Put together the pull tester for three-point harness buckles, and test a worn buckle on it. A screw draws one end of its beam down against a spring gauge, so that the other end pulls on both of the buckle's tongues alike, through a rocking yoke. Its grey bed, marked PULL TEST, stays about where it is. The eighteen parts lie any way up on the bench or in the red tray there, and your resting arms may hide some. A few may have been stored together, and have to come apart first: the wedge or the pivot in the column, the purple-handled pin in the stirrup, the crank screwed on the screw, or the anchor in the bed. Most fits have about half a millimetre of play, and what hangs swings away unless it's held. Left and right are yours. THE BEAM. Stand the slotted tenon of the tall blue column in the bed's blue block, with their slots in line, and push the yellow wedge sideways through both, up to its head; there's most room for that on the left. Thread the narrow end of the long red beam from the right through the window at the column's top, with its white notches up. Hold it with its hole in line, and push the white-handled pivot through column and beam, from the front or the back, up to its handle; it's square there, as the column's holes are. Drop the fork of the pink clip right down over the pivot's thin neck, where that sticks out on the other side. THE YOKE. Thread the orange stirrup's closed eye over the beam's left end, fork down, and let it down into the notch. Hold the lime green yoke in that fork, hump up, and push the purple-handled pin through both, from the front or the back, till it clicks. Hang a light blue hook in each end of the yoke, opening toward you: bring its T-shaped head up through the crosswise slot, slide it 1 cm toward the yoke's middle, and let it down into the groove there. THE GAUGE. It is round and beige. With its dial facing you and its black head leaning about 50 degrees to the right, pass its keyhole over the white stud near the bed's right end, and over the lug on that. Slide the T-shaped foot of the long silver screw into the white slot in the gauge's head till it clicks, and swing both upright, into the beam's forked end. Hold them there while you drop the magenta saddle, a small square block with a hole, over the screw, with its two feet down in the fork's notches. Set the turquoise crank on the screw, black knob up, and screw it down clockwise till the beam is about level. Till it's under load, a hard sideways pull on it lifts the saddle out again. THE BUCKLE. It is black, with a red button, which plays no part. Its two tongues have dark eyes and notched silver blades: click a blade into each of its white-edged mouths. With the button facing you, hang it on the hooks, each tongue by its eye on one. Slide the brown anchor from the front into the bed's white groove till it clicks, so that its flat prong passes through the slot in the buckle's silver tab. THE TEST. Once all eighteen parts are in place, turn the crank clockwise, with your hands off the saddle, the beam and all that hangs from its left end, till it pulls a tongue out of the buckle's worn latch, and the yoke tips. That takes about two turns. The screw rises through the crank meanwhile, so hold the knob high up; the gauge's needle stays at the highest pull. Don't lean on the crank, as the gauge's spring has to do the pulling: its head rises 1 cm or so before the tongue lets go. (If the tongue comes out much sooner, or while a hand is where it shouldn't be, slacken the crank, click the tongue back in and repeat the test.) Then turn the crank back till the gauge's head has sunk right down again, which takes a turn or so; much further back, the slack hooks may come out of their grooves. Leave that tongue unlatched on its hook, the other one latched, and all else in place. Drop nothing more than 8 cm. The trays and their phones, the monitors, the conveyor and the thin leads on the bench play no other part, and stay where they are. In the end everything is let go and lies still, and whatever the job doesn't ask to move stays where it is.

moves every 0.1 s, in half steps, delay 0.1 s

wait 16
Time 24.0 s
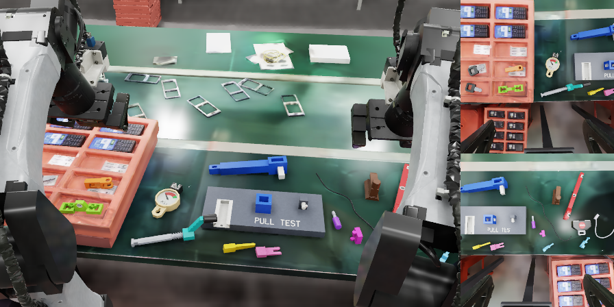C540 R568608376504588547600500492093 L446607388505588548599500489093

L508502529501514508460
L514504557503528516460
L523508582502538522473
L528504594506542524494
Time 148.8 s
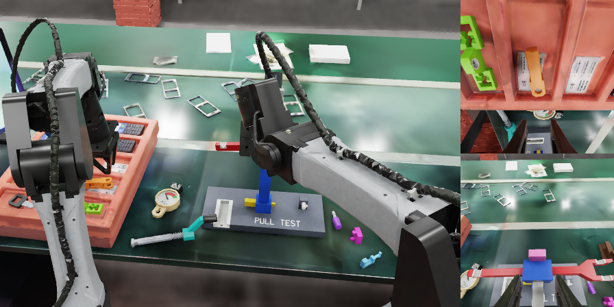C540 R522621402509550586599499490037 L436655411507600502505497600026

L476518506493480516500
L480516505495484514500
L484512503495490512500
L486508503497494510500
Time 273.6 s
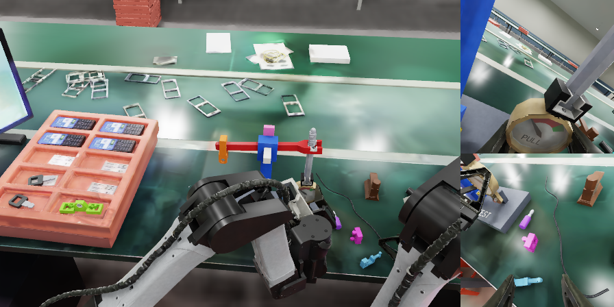C540 R585670376454556569589527538050 L546663404508497600584446492058

R483502513450522533500 L500500496
R485500513450524531500
R487500513450524529500
R487502511448526527500
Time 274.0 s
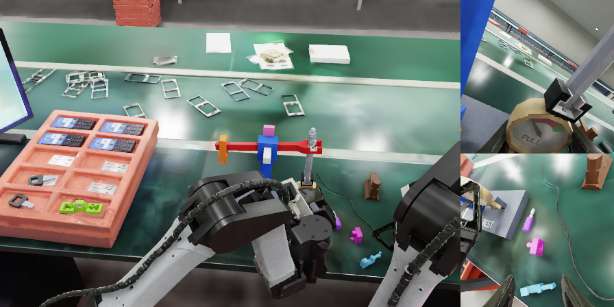C540 R582669379451564560586548519050 L546663404508497600584446492058

R489504509448526527500
R489508507448528527500
R489510507448530525500
R490512505446532522500
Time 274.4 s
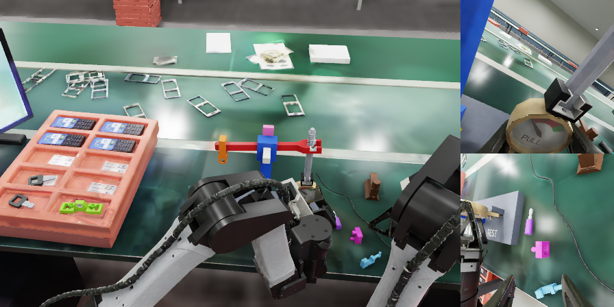C540 R581668381451569552581558500050 L546663404508497600584446492058

R490510505446532520500
R492510505449534519500
R494512506449534519500
R494514504449536517500
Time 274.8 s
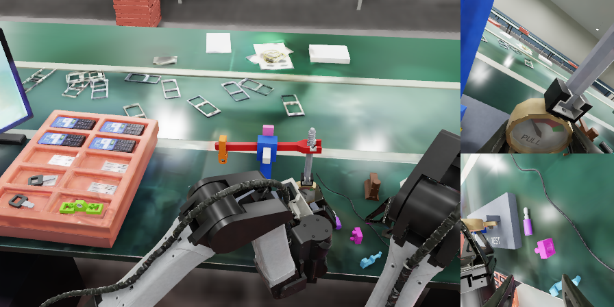C540 R579668382451576542572563471050 L546663404507497600584446492058

R496512506449536515500
R496512504449536511500
R498512504449538509500
R498514502449538507500
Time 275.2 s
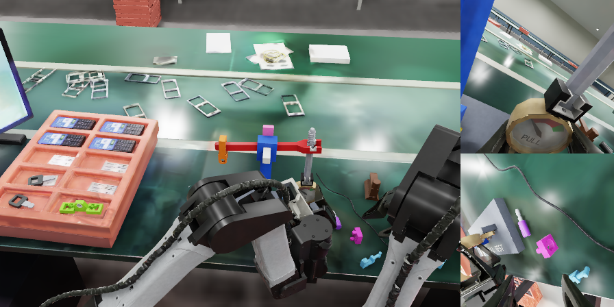C540 R578668384453581533562558447050 L546663404507497600584446493058

R500514500450540505500
R502514500450540503500
R502514500450542501500
R502516500452542499500
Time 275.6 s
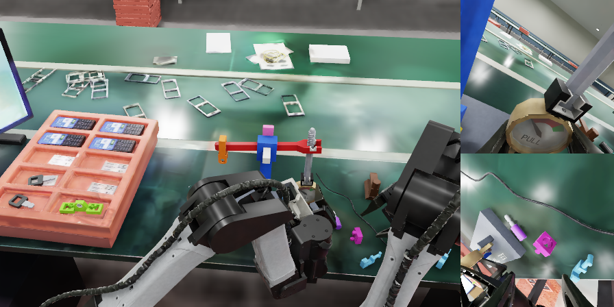C540 R577669384456586524549545425050 L546663404507497600584446493058

R502516500452542497500
R504516498452542495500
R508516501454544493500
R508516499455544491500
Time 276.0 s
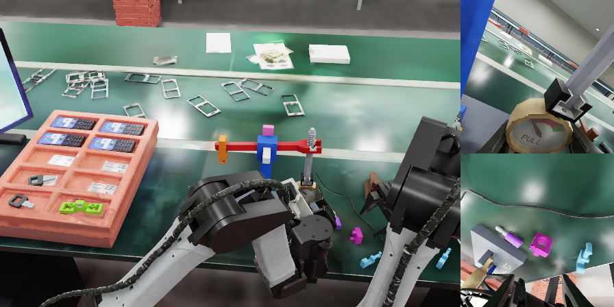C540 R577669385460590516535531412050 L546663404507497600584446493058

R508516499455546489500
R508516499457544485500
R508516499459544483500
R506516500467534484500
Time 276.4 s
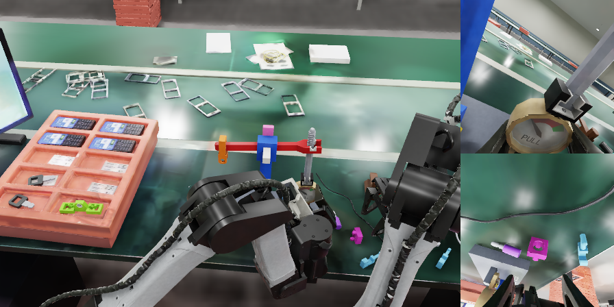C540 R577670386466594507516514402050 L546663404507497600584446493058

R504516504473524486500
R504514506479514489500
R504512504485508491500
R504510500488504493500
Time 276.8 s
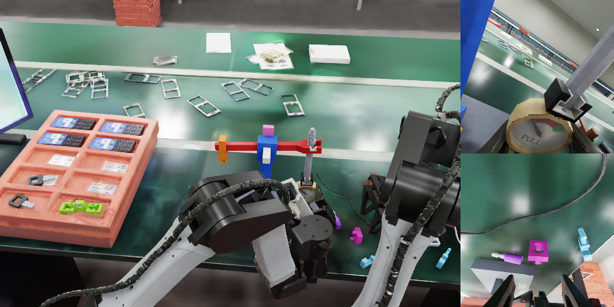C540 R577671387470595503507505400050 L546663404507497600584446493058

R504510496490502495500
R504510498492500495500
R504510498492500495500
R504510498492500495500
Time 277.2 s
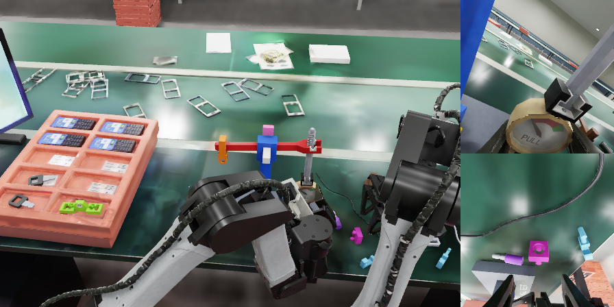C540 R577671387471596501506503400050 L546663404507497600584446493058

R504508498494498496500
R502504500
hold
hold
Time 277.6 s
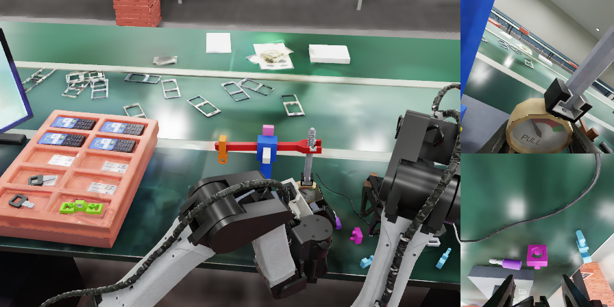C540 R577672387472596499506501400050 L546663404507497600584446493058

hold
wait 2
R498516506502502500500
R497530514504504498500
R497530514
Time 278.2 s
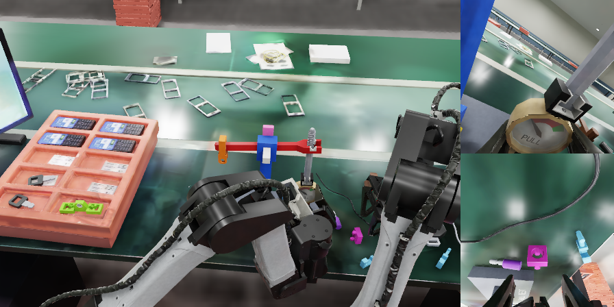C540 R577673388473596500506501400050 L546663404507497600584446493058

R492536503500502500500
R488534495
R489530491498500502500
R492528497
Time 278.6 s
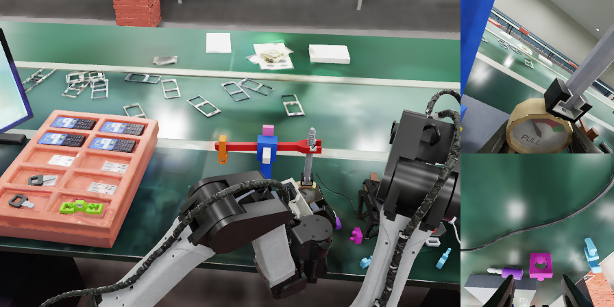C540 R576677387472596498506500400050 L546663404507497600584446493058

R496526506
R497526508504502498500
R498520506
R496520500
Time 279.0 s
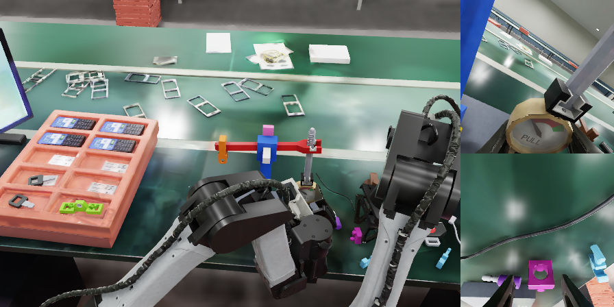C540 R575680388473596498506500400050 L546663404507497600584446493058

R494520496502500500500
R492520493500500502500
R492514495
R496512498
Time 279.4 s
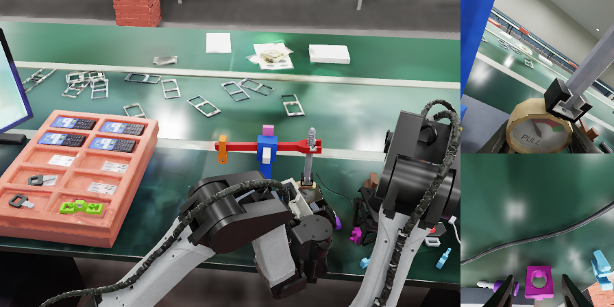C540 R575681387472596498506500400050 L546663404507497600584446493058

R496510498
R496510498
R496510498
R496510496
R496508498
R498504500
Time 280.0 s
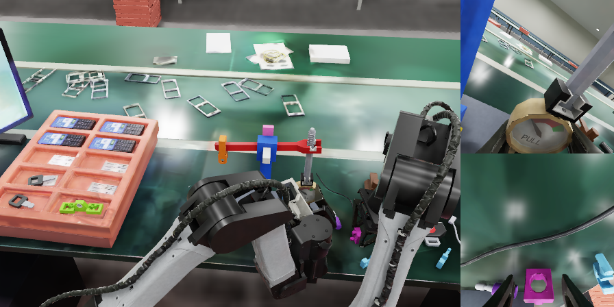C540 R575683387472596498506499400050 L546663404507497600584446493058

hold
hold
hold
hold
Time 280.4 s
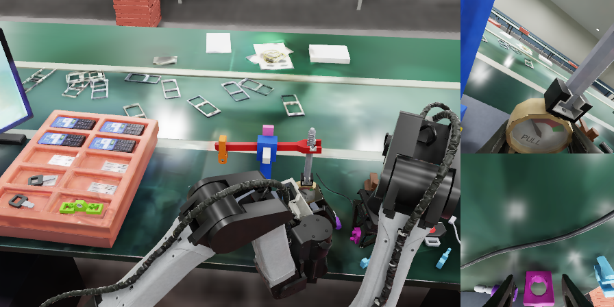C540 R575683387473596498506500400050 L546663404507497600584446493058

hold
R500500498500500500460
R500500498500500500460
R500498498500500500468
R500498500500500500475
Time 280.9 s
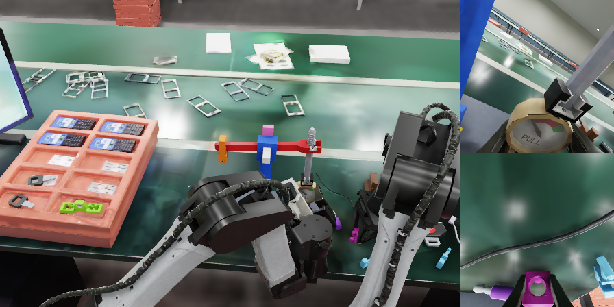C540 R575683387473596498506500400026 L546663404507497600584446493058

R500498500500500500475
R500498500500500500475
R502490500
R502482500
R501462492496500502490
R497442484492500503490
R504432496498500500490
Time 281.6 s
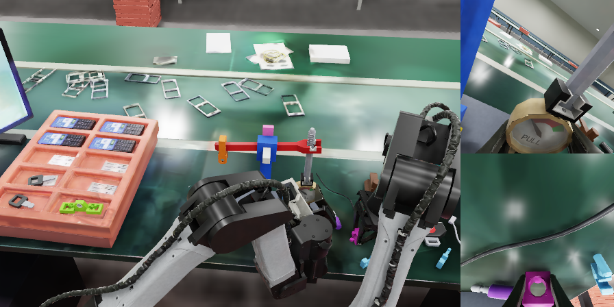C540 R574681386471596496506497400026 L546663404507497600584446493058

R511428509506500496490
R513434515515496493490
R511440519519490489490
R509446519521486485490
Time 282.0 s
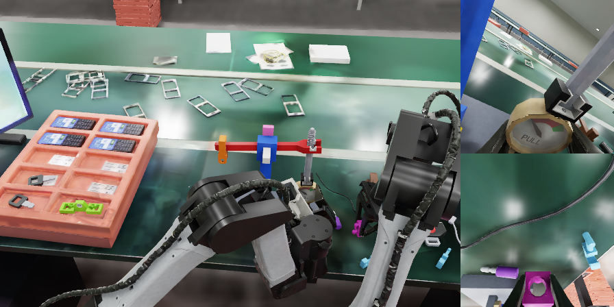C540 R575675387472596498506500400026 L546663404507497600584446493058

R510450523521482483490
R508440531530476478490
R507430539536470472490
R505416542542466467490
